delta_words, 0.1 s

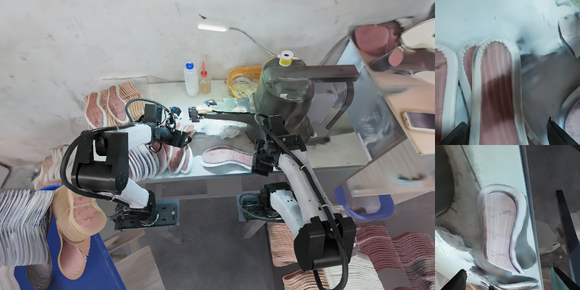R 138 738 353, -22 94 27, -18 23 -95, 75. L -150 788 478, 48 79 38, 85 -30 -43, 71. Camera 838, 0 87 49, 100 0 0

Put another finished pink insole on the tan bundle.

R right 0 open 1 L left 6 down 4 away 1 ccw 1 tipleft 1 close 1
